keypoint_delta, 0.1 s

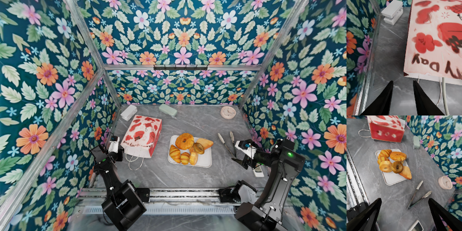R 336 635 277, -53 64 56, 51 -28 81, 91. L -342 784 350, 2 69 72, 100 2 -5, 39. Camera 903, 0 78 63, 100 0 0

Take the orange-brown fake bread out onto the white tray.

R500500500498501496502499504 L499471481525502488516510495
